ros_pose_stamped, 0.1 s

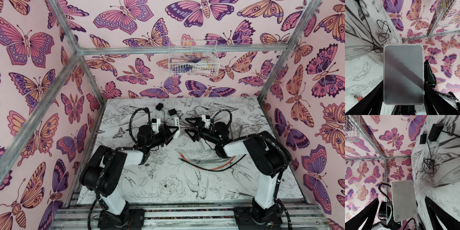R 401 -10 159, 54 84 -5, -6 -3 -100, 92. L 367 56 154, 53 -83 -19, -4 -24 97, 67. Camera -116 68 886, 63 0 -77, -2 -100 -1
right_pose: {position: {x: 0.4014, y: -0.0101, z: 0.1593}, orientation: {x: -0.693, y: 0.215, z: -0.180, w: 0.664}}
right_gripper: {position: 0.0921}
left_pose: {position: {x: 0.3672, y: 0.0562, z: 0.1537}, orientation: {x: 0.755, y: 0.153, z: 0.230, w: 0.595}}
left_gripper: {position: 0.0665}

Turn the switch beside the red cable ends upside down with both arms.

right_pose: {position: {x: 0.3958, y: -0.0036, z: 0.1667}, orientation: {x: -0.688, y: 0.195, z: -0.178, w: 0.676}}
right_gripper: {position: 0.0926}
left_pose: {position: {x: 0.3644, y: 0.0584, z: 0.1670}, orientation: {x: 0.684, y: 0.189, z: 0.177, w: 0.682}}
left_gripper: {position: 0.0257}
